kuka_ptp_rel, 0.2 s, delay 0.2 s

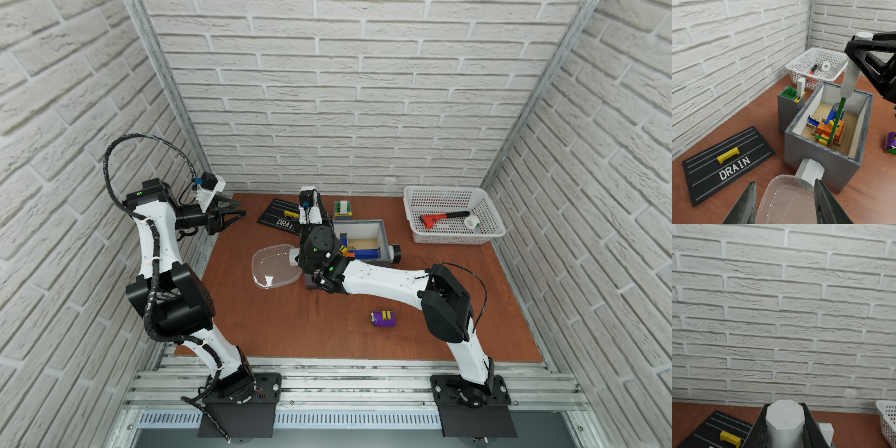R joints 64 122 99 45 62 -24, 380 121 363, 99 -1 16, -3 -100 8, 20. L joints 29 100 102 -81 72 78, 367 330 333, 52 -80 -31, -84 -55 0, 40. Camera -140 71 865, 65 -1 -76, 0 -100 2

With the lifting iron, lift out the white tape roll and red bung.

R: PTP_REL {A1 0.10, A2 -1.50, A3 0.76, A4 -1.49, A5 -0.26, A6 -0.63}
R: GRIP(5.8)
L: GRIP(41.0)
